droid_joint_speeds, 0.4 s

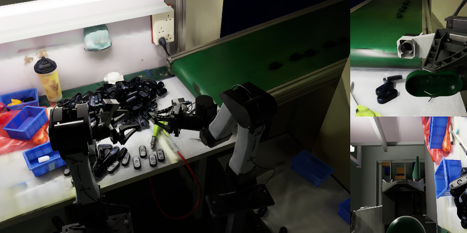R joints 18 87 18 68 -47 90, 285 -11 163, 43 90 -2, -3 -1 -100, 27. L joints 1 93 21 71 75 0, 288 71 168, 28 -96 0, -96 -28 1, 83. Camera -576 127 935, 73 -18 -66, -24 -97 0

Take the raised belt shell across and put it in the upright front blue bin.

[0.00, 0.00, 0.00, 0.01, 0.00, 0.00, 0.76, -0.28, 0.01, 0.00, -0.02, -0.28, 0.00, 0.09]
